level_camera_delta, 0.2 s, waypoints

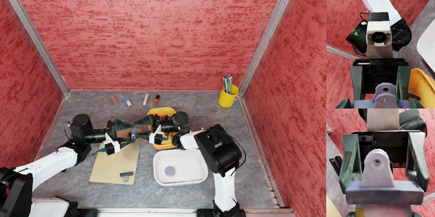R -104 661 428, -99 -8 -15, 0 -88 48, 50. L -126 642 394, 99 8 14, 0 88 -48, 58. Camera 888, 0 77 63, 100 0 0

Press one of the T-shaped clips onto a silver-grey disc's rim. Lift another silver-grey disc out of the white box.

R499500500500499500517 L499498499500499500459
